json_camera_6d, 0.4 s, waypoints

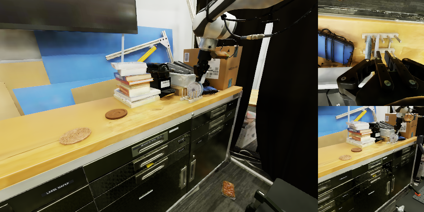R 239 -161 763, -12 87 47, -77 21 -60, 17. Camera 626, -4 -92 -38
{"arm": {"position": [0.239, -0.161, 0.763], "rotation": [0.623, 0.436, -0.649, -0.772, 0.211, -0.599], "gripper": 0.017}}

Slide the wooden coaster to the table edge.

{"arm": {"position": [0.185, -0.165, 0.736], "rotation": [0.620, 0.442, -0.649, -0.773, 0.199, -0.603], "gripper": 0.060}}
